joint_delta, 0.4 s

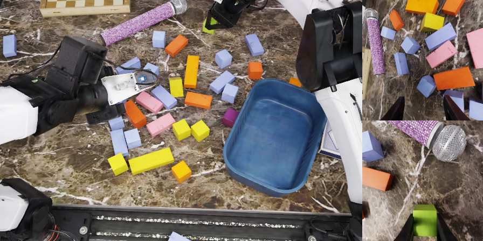R joints 22 154 144 -58 -22 -44, 531 -25 38, 19 48 -86, 93 -36 1, 28. L joints -28 63 31 -17 -5 49, 266 177 88, 61 -23 -76, -79 -32 -53, 49. Camera -147 20 702, 50 3 -87, 5 -100 0

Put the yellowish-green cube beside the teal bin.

R500509506496501500488 L500500500500500500499
